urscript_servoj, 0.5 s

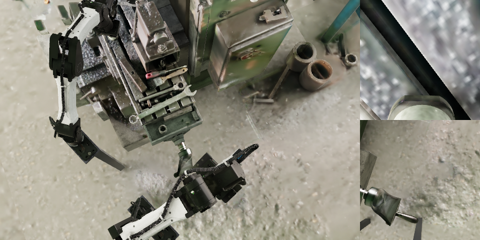R joints -13 78 98 -84 -7 -11, 276 -276 305, 46 1 -89, 0 -100 -2, 94. L joints 30 132 107 -54 -1 -3, 420 477 32, 16 10 -98, 55 -83 0, 38. Camera 122 -257 1290, 18 18 -97, 71 -70 0
servoj([-0.2349, 1.3545, 1.7068, -1.4659, -0.1179, -0.1996]) # right
rq_move(0) # right
servoj([0.5256, 2.2990, 1.8624, -0.9481, -0.0090, -0.0583]) # left
rq_move(151) # left

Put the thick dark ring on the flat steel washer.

servoj([0.5256, 2.2990, 1.8618, -0.9408, -0.0089, -0.0542]) # left
rq_move(91) # left
